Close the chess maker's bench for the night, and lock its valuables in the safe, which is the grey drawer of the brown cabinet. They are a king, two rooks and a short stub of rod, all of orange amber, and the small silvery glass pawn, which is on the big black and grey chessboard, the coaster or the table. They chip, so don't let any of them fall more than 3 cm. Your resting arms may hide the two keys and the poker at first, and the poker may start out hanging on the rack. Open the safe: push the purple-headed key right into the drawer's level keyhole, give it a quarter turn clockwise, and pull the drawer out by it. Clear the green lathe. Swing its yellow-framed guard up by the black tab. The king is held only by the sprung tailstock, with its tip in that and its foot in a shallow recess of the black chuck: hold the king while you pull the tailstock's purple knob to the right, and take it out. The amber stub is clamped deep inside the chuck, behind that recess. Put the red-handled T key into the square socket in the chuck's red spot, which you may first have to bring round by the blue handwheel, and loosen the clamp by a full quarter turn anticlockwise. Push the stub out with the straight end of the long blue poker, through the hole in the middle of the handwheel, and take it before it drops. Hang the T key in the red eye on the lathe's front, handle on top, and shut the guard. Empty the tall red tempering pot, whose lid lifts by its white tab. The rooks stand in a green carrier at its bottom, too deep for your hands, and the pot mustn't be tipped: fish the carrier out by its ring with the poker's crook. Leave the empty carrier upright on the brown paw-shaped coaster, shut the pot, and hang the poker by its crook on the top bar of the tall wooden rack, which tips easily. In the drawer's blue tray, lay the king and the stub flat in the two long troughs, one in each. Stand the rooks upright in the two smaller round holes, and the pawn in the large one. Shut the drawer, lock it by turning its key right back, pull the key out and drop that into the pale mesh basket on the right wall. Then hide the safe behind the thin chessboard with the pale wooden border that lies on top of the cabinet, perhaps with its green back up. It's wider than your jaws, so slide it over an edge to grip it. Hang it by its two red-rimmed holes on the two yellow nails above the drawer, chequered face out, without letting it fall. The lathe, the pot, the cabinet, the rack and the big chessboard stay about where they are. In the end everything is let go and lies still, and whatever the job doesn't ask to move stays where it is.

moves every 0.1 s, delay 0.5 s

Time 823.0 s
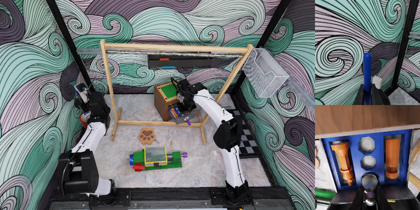C550 R536686388493598519594500535016 L394636381417499556556501583009

R501488499
R501488500
R501488499
R501488499
R501488499
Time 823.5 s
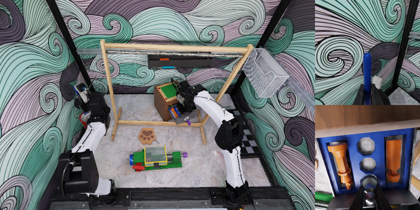C550 R537688388492598521594500535016 L394636381417499556556501583009

R501488499
R501489500
R500488500
R500489500
R500489500
R500490500
R499493500
R499497500
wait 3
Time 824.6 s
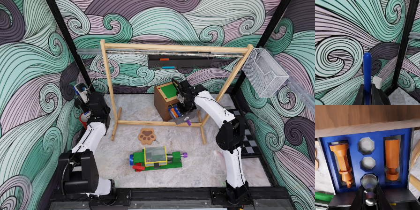C550 R537686388491597522594500535016 L394636381417499556556501583009

hold
R499502502
R500504503
R499507503
R499510503
R499512503
R499515502
R499514501
R499510501
R500507501
R500506501
R500506501
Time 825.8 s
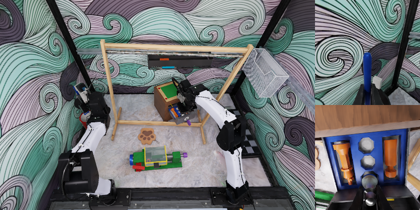C550 R537686388491597523594500535016 L394636381417499556556501583009

R500506501
R500505501
R500503500
R500503500
R500503500
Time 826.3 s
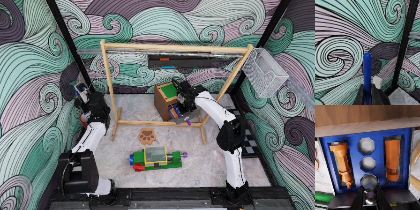C550 R537687388491597523594500535016 L394636381417499556556501583009

R500503500
R500503499
R500503499
R500503499
R500502499
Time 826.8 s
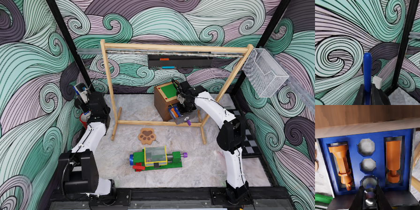C550 R537688388491597523594500535016 L394636381417499556556501583009

R501502499
R501502500
R500502500499500500514
R500502499499500500512
R500502499499500500507
R500502499
R500502499
R500502499
R501502497
R502502495
R503502493
